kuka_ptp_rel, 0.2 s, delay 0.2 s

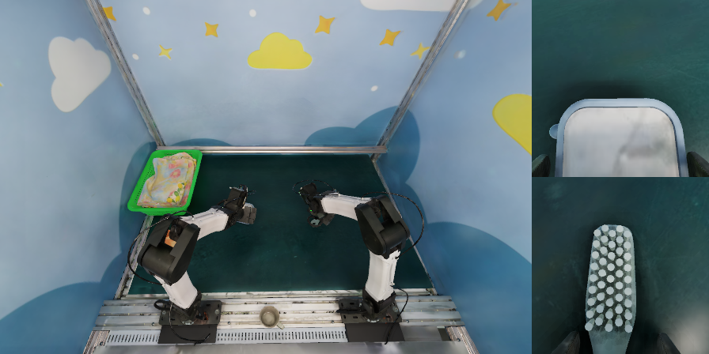R joints 26 114 68 -34 31 68, 375 -218 15, 35 -40 -85, -70 -71 4, 53. L joints -25 97 50 -5 -6 -9, 377 150 49, 59 -15 -80, -25 -97 -1, 94. Camera -117 63 877, 64 -2 -77, -1 -100 1

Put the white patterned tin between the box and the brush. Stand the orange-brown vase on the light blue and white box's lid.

R: PTP_REL {A1 -0.12, A2 -2.47, A3 2.37, A4 -5.47, A5 -0.24, A6 -0.18}
R: GRIP(93.9)
L: PTP_REL {A1 0.04, A2 -1.80, A3 1.28, A4 -2.89, A5 0.06, A6 0.07}
L: GRIP(94.4)
